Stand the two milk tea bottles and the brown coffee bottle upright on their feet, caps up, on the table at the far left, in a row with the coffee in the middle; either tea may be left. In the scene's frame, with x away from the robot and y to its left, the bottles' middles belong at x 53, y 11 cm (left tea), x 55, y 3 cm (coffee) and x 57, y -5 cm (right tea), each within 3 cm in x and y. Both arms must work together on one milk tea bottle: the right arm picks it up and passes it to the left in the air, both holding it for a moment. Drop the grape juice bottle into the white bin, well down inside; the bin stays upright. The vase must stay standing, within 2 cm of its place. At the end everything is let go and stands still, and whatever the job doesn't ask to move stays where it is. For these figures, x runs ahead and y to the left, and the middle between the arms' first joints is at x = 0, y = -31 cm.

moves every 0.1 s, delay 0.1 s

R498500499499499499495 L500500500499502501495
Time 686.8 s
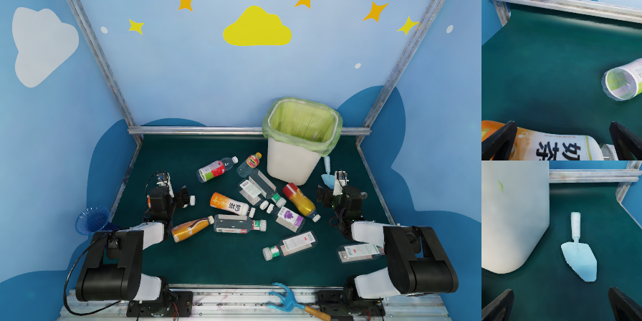C550 R593695376507542591600499493090 L431694375492547588599492514091

R496500498497498499495 L500500500498505503495
R491499496494495497495 L501499500495510506495
R487496495493493496495 L501497500493515509495
R481490496492490494500 L502492502492520511495
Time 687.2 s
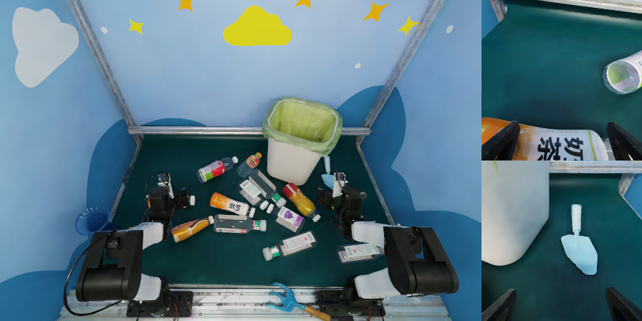C550 R592698373506548587600496495083 L430697373495553585599496509083

R476487497490487493500 L503488504492524512495
R475488495488486493500 L505489503491526513495
R475492492486486492500 L507493500490527513500
R475496488485486492500 L508495497489527513500
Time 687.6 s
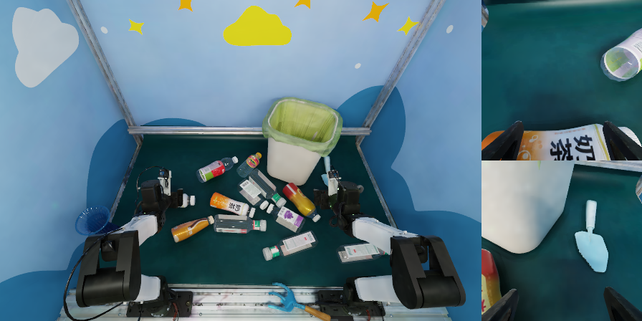C550 R585695373499557582599490508082 L430694375505560580599507489077

R475497487484486492500 L507497496489527513500
R476496487484486492500 L506498496488527513500
R476494487485486492500 L506500495487527513500
R477494487485486492500 L506502494486527512500
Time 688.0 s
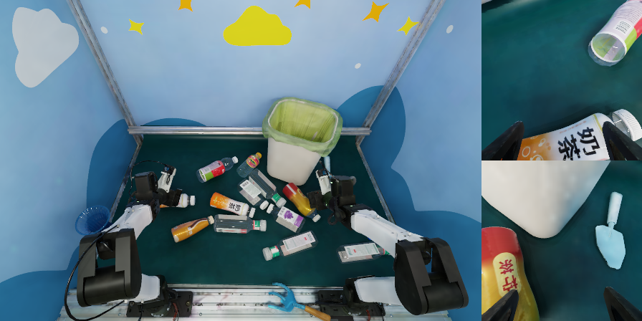C550 R579695370493568573597486522082 L430692375513567573594516469077

R477497485484486492500 L506502492486527512500
R478499485483485492500 L505503491486527511500
R478502484483485491500 L505503490486527511500
R479502483482485491500 L505502490486526511500
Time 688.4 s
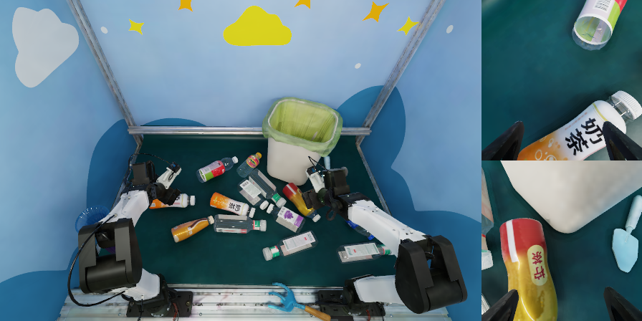C550 R572693368489578562591483537082 L431692376519578560581523446077

R479502482482485491500 L505502489486526511500
R479500483483485491500 L504501489486526511500
R480500482483485492500 L504502488485526511500
R480500481482485491500 L503502488485526512500
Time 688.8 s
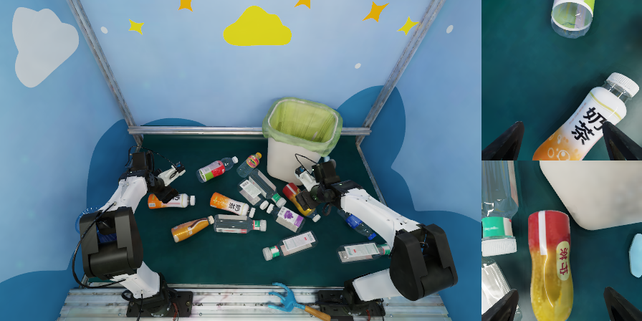C550 R564692364488588546582483554082 L431691376521587545560524424077

R481500481482486491500 L502503486484525512500
R480500480482485491500 L503502485484525512500
R482501478482485491500 L503502485483525513500
R483501478482485491500 L503502484483525513500
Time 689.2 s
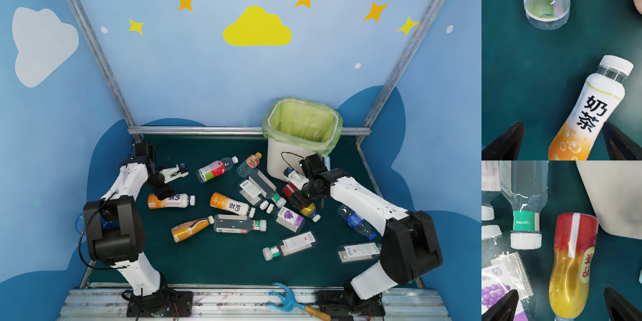C550 R557692362489594531572486568082 L431691376518594530539522410077

R483500477481485491500 L502502484483525513500
R489500480485489493500 L502503483486518509500
R491499480486490493500 L501502483486517508500
R493500480486491493500 L500502484487516507500
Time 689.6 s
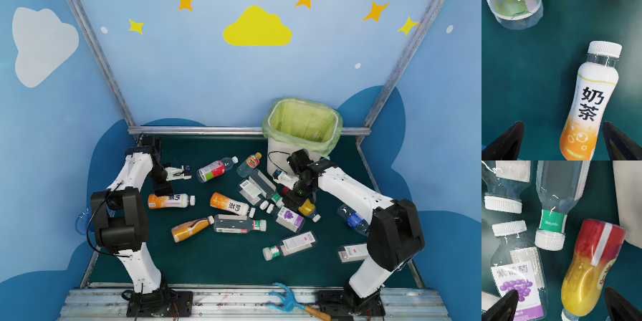C550 R552692360491598520564490577082 L431691376513597519520517403077

R491499483487491494500 L501500487488516507500
R494499485489493495500 L502501487490512505500
R497499484490494495500 L502501486489511505500
R496498484490494495500 L501501487489511505500
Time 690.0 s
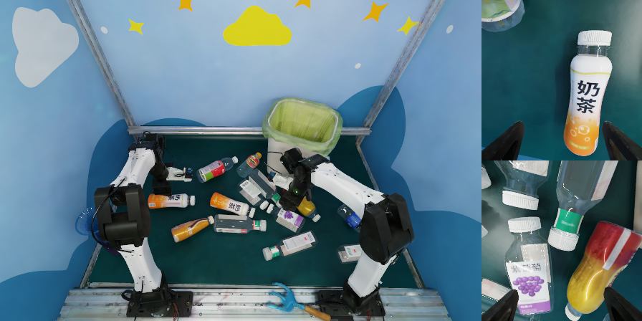C550 R549692358495599511557494582082 L431691375507599512506511401077

R494498485490493495500 L501500489489512506500
R495499486490493495500 L502501488489511505500
R497500486490494496500 L502500487489510505500
R498499486491494496500 L502500487490510504500
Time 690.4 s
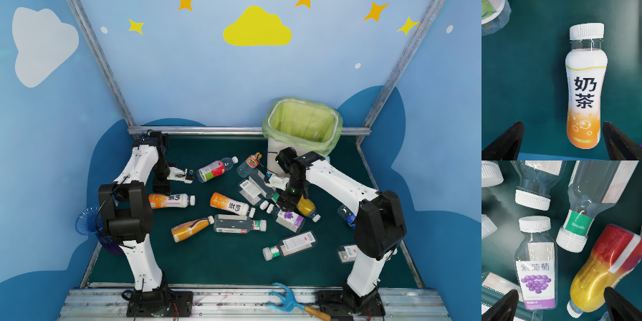C550 R547691357497600506553496585082 L431691375502600507496507400077

R499499486492496496500 L501500487491507503500
R499499487493497497500 L502501487492505502500
R501499488494498497500 L502501488493503501500
R502499490494498498500 L502501489493503500500
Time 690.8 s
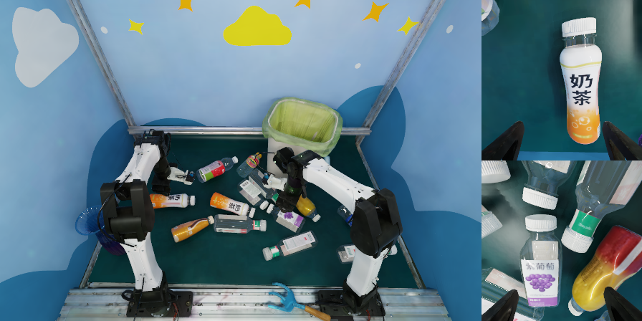C550 R546691356498600504551498586082 L430691374500600505492504400077

R501499490495498498500 L503501489493503500500
R501499491495498498500 L503501490494502500500
R501499492496498498500 L503501491495502500500
R501500494497499499500 L502500493496501499500
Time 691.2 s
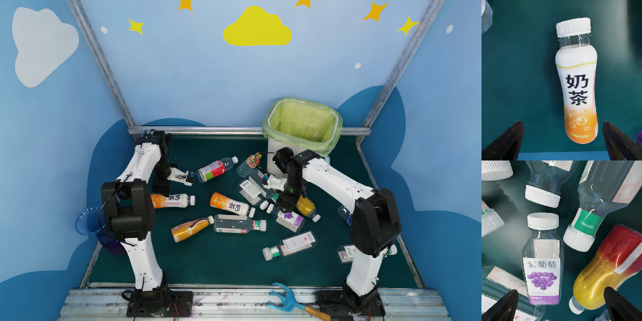C550 R546691355499600502550499587082 L431691373499600501490501401077

R501500495 L501500495
R500500498 L500500498
hold
hold
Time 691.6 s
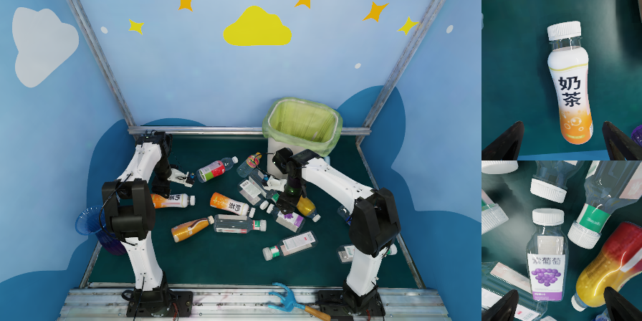C550 R546691354499600500550501587082 L431691371500600499489498401077

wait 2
R500502496500501500500 L501501499500497500500
R500504491500503500500 L502503497500495500500
R501514485500504500500 L504509493500490500500
R503523480500506500500 L505516489500485500500
R502526487502506501500 L505525490501487500500
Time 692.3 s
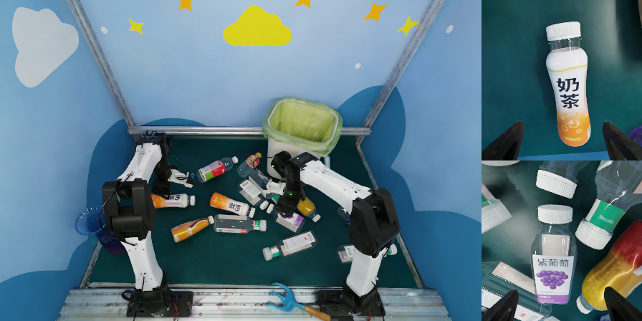C550 R546695351501600496550502587082 L431694370500600496493496400077

R499522497504505503500 L504524497504491500500
R497516505506504503500 L503517504507494500500
R497514506506503503500 L502512508508496500500
R499513504504502502500 L502510508507497500500
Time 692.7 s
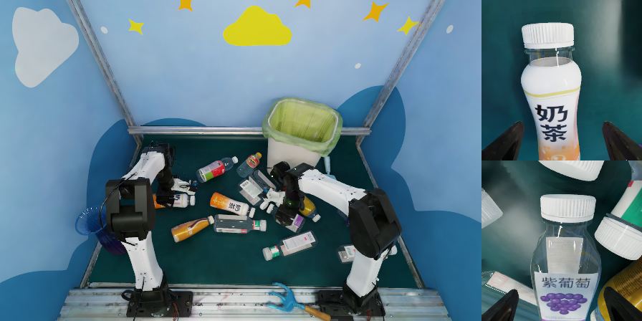C550 R547703348501600496553503585082 L432703366500600493500493400077

R500513502503502501500 L503509506506498500500
R501512501 L503509504505498500500
R501512500 L503509503504498500500
R502511499 L503507502503498500500
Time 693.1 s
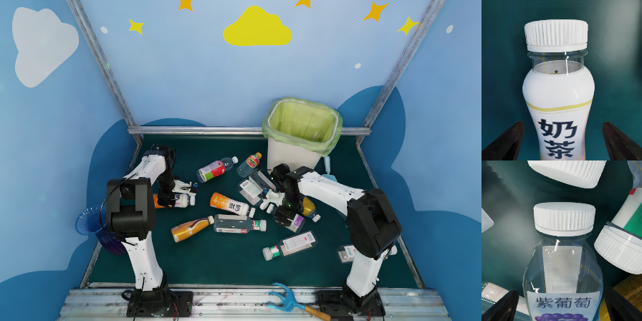C550 R546705348500600498553501585082 L432707368500600496501496400077

R502511499 L502507502503498500500
R502512499 L502509501
R503514498 L502511500
R503513498 L502509500
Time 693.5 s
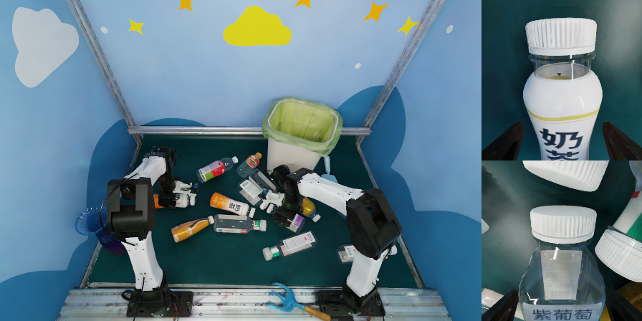C550 R546707349499600500553501585082 L432708368500600498501498400077

R503511498 L503507500
R503508498 L502506499
R503506498 L502506498
R504506497 L502506497
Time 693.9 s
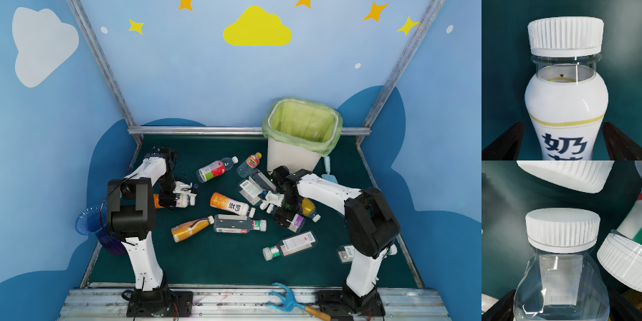C550 R546708349499600500553501585082 L432709369500600499501499400077

R504506497 L503506497
R503505497 L502504498
R502503499 L502501501
hold
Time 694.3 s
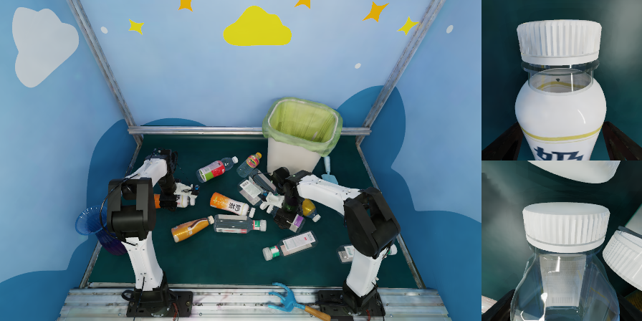C550 R546710348500600499554501584082 L432710368500600498502498400077

hold
hold
hold
hold
R500500500500500500460 L500500499500500500460
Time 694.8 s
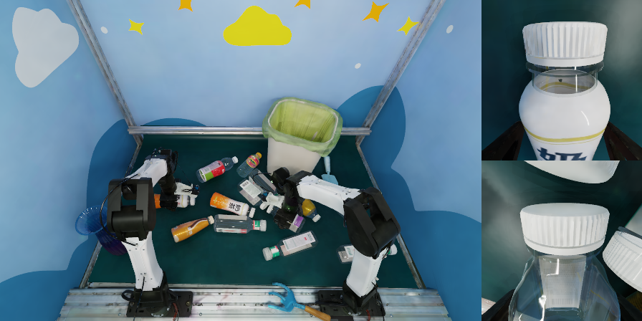C550 R546710348500600499554501584082 L432710368500600499503499400077

R500500500500500500460 L500500499500500500460
R500500500500500500472 L500499499500500500470
R500500500500500500486 L500499500500500500486
R500500500500500500486 L500499500500500500487
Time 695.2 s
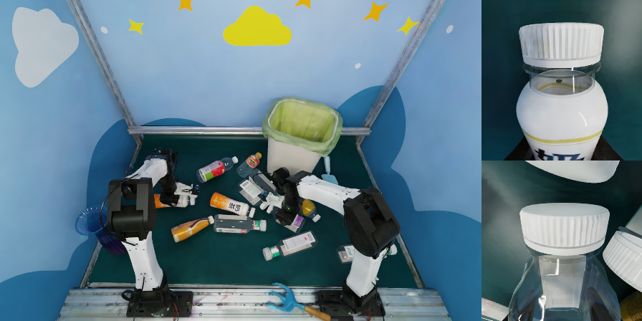C550 R546710348500600499554501584049 L432710368500600499503499400041

R500500500500500500486 L500499500500500500487
L500499500500500500487
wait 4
R500493500500499500508 L500491500500500500508
R500487500 L500484500
R500470500 L500463500
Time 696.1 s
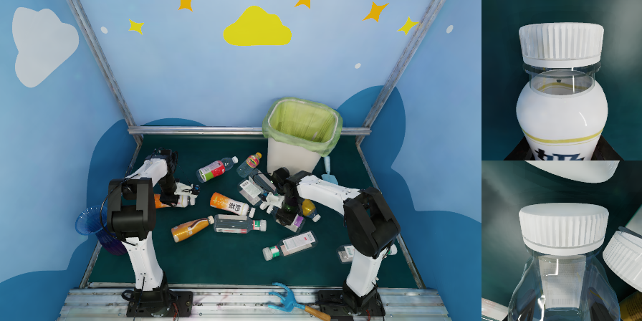C550 R546710348500600499554501584049 L432710368500600498503498400041

R499453501 L500443503
R500435506504501503500 L497432511508494499500
R504424507506503505500 L495430513512489497500
R510426506508505506500 L494446511513486496500
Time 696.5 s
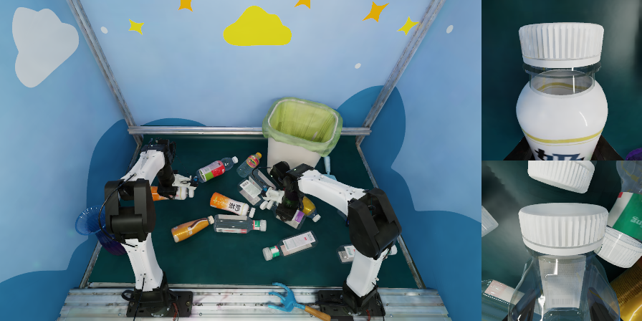C550 R545700349499600499554501584049 L433697371500600502505502400041

R514433506509506506500 L492461513512484496500
R516443505508507506500 L491474514512484496500
R515446507509507507500 L491477518513484497500
R514445511511508508500 L491476522516484497500
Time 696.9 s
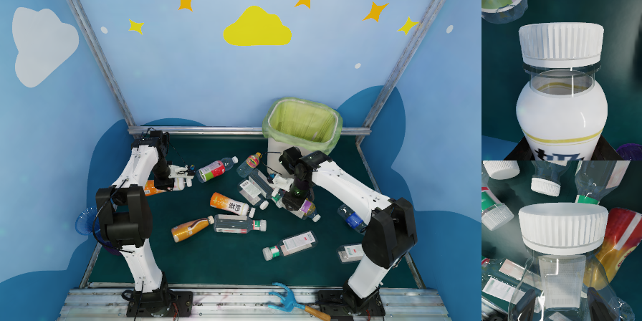C550 R549683352495600507558497581049 L432688374502599511518510402041

R513444512512508509500 L491474525518484497500
R512442512514508511500 L490474527520484497500
R512442512514508511500 L489477526520484496500
R512444512514508511500 L489479525519485496500
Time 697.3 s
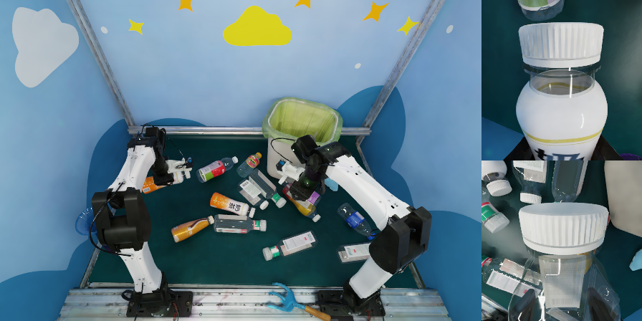C550 R553670356490598518566493575049 L430683379502597524534522408041

R512442513515508512500 L488479526519485496500
R512442513516508512500 L488477528520485496500
R512443512515508512500 L488477527520485496500
R511441513516508512500 L487475528521485495500
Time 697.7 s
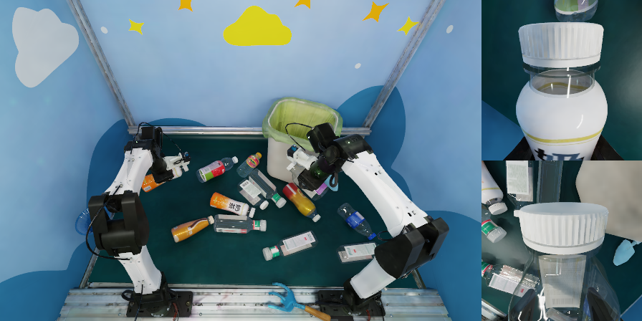C550 R557659360485595529572490569049 L428681383502594533545529416041

R511441515517509512500 L487474528522484495500
R510444513517508512500 L487474528522485495500
R510443515517508512500 L487472528523485495500
R510440516518509513500 L486470530524485494500
